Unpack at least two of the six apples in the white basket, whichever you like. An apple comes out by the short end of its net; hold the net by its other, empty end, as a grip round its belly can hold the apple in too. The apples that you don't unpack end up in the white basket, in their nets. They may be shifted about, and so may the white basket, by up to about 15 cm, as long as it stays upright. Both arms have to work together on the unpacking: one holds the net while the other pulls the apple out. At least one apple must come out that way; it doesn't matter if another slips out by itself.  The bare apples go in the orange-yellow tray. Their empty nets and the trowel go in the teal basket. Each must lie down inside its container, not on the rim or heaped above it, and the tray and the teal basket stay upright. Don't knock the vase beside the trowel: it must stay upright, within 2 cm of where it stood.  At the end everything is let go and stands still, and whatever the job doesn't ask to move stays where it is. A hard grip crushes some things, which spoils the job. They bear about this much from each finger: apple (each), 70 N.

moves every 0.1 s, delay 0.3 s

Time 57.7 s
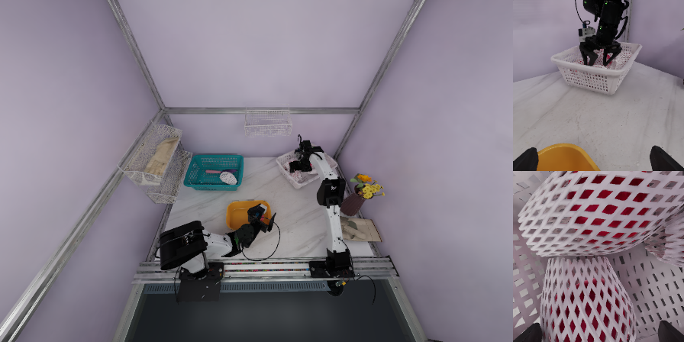C549 R568701419488596525598508517088 L512680340558505581581503442088

R495513498
R495517497497500499500
R495519496496500499500
R495518496496500499500
R495515494496500499500
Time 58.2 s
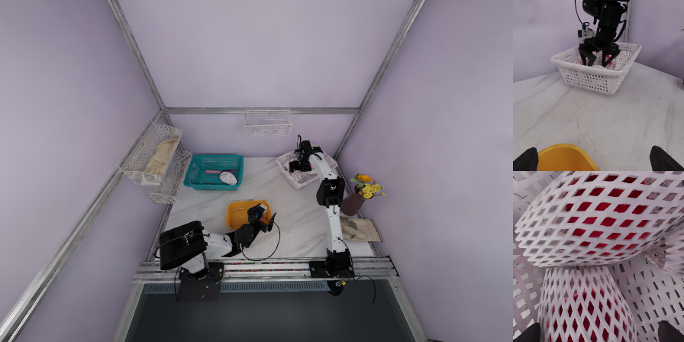C549 R568703420487595527598508517088 L512680340558505581581503442088

R495515494496500498500
R496515493496500498500
R496514493496500498500
R496514493496500498500
R496513492495500498500
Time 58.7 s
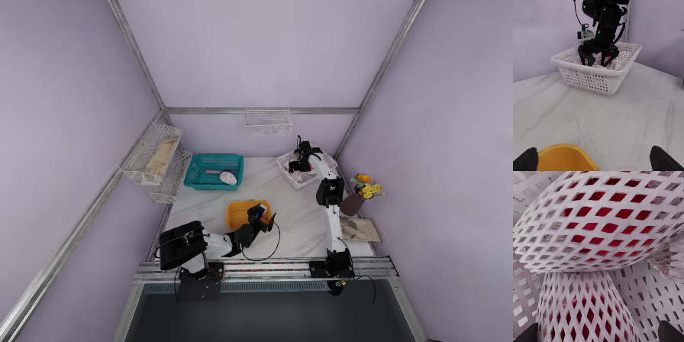C549 R568704421487595527598509517088 L512680340558505581581503442088

R496511494496500499493
R498505495497500499493
R498500496499500500486
R499499497499500500486
R500498497499500500486
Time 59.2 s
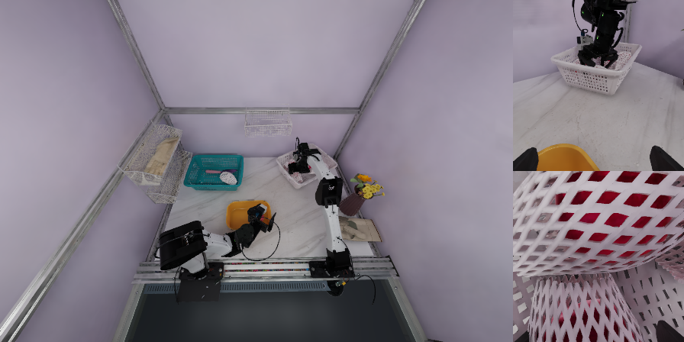C549 R567707420488596525598508516083 L512680340558505581581503442088

R502495500500501500486
R501495500500501500493
R501496500500501500493
R501496501501500501493
R500496502
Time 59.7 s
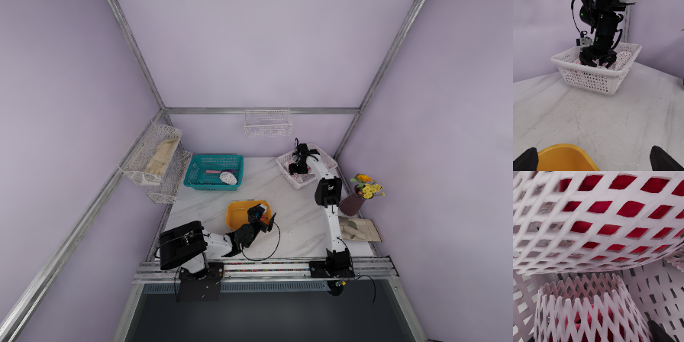C549 R566709419489597523598508516070 L512680340558505581581503442088

R499496503
R499496503
R499496503
R499497502
R499497502
R499498502
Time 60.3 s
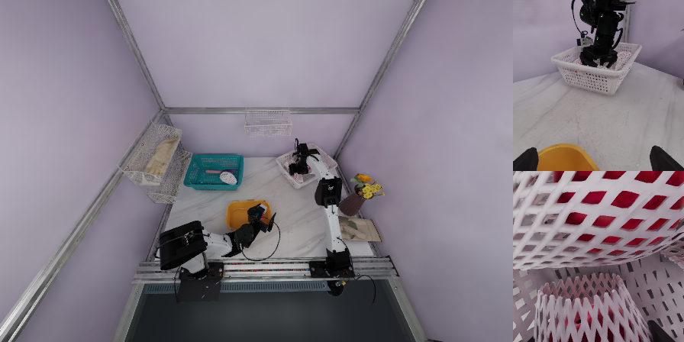C549 R567708419489597522598507516070 L512680340558505581581503442088

R499498502
R499498502
R499498502
R499498502
R499498501
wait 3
R500484499504500500490
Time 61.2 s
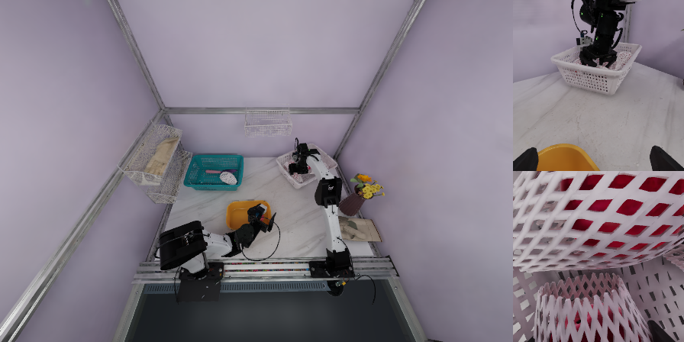C549 R566708419488597523598508516070 L512680340558505581581503442088

R500469500507500500490
R499446498512501501490
R499425499516502502490
R493420491516506502490
R487425485515509501490
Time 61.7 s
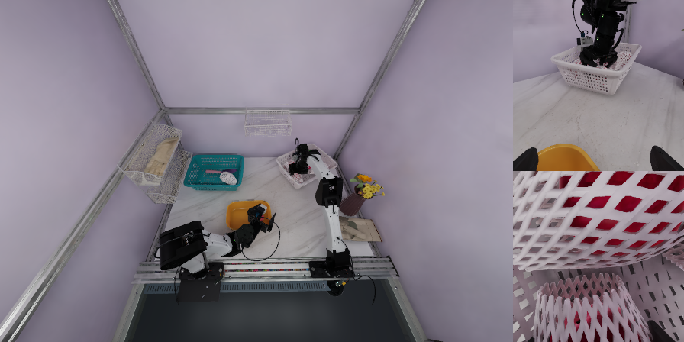C549 R566707419488596524598509516070 L512680340558505581581503442088

R482445475509512500490
R479461471505514499490
R481473471503517499490
R486478472502519499490
R489481473503521498490
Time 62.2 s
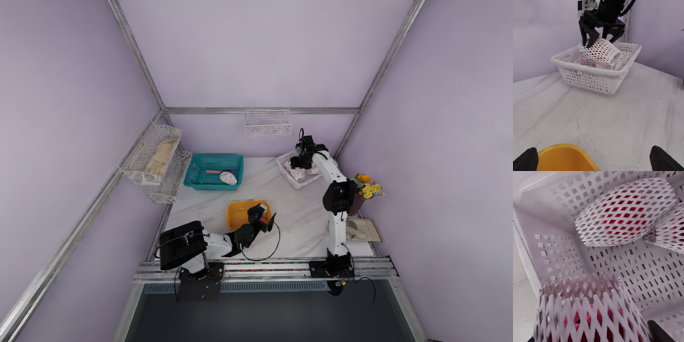C549 R562682412487591538599509512070 L512680340558505581581503442088

R490481473504522498490
R489485472505523498490
R489488472505523498490
R490491473505524498490
R490492475506525498490
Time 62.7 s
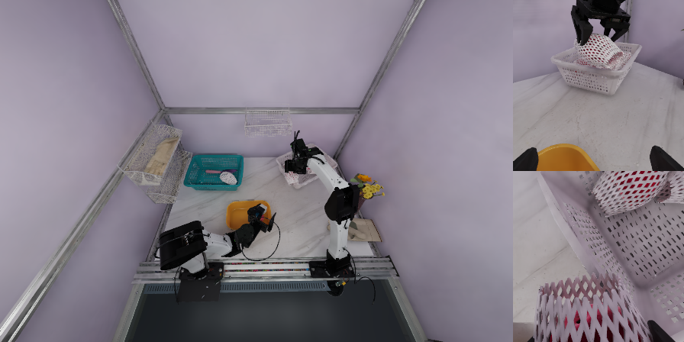C549 R553677398494592538599509494070 L512680340558505581581503442088

R491493475506525498490
R492493473506525498490
R493493472506525497490
R495493471505525497490
R501493480505520496490
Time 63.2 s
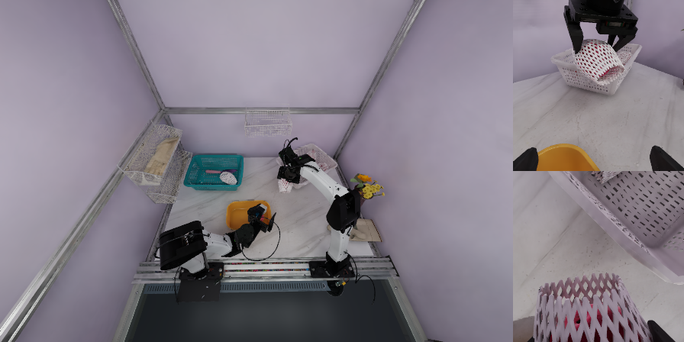C549 R544678384503592538596509472070 L512680340558505581581503442088

R504494482504519496490
R506494484504518495490
R505494483504516495490
R505493485504513495490
R506493488504511495490
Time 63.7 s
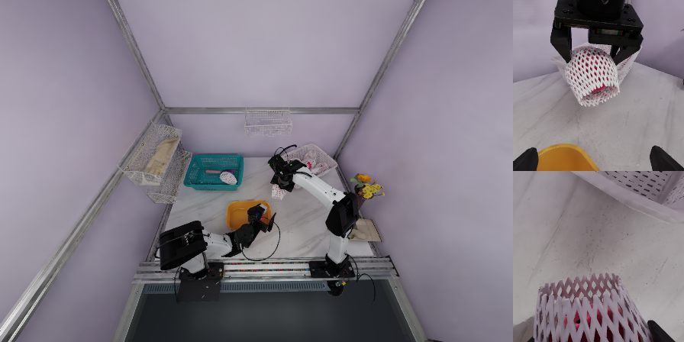C549 R537678374510592538588510453070 L512680340558505581581503442088

R509493490504511494490
R509493491504510494490
R508493492504509494490
R507493493504508494490
R507493493505507494490
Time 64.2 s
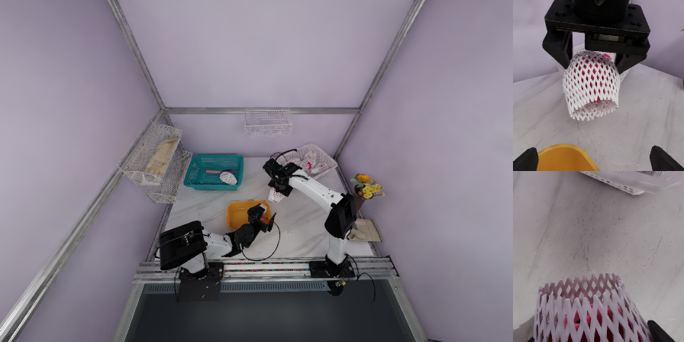C549 R535679368514592536582510443070 L512680340558505581581503442088

R507493495505507494490
R508493497505505494490
R510493499504504494490
R511493501504503493490
R511493501504503493490
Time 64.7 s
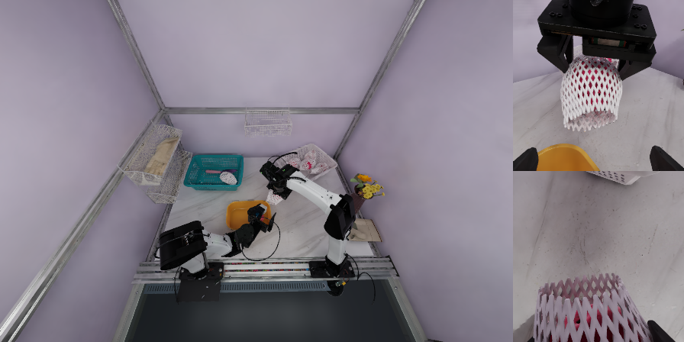C549 R533679365516592535578510439070 L512680340558505581581503442088

R511493502504503493490
R511493502504502494490
R509493502504502494490
R506494502503501496490
R504495502503501498490
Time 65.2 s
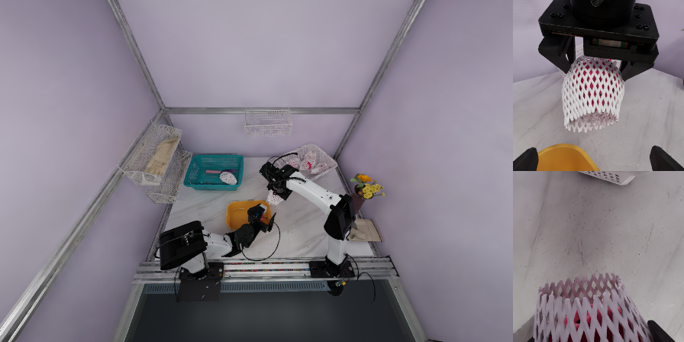C549 R534679364518592535577509437070 L512680340558505581581503442088

R502496502
R501498501
hold
hold
hold
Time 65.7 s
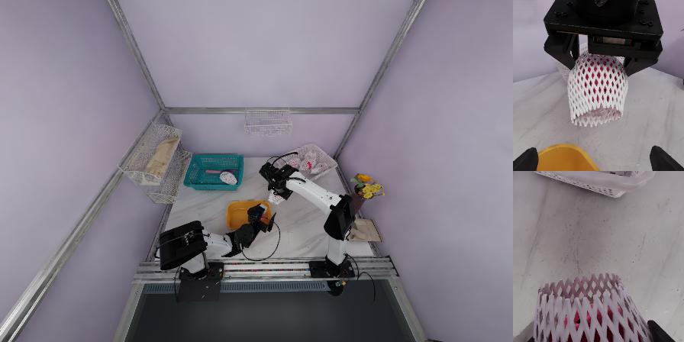C549 R536677365523590538577507436070 L512680340558505581581503442088

L506503508
L513506516
L520509522
L523508527
R499502500 L523503525
R500502499 L522500524502501498500
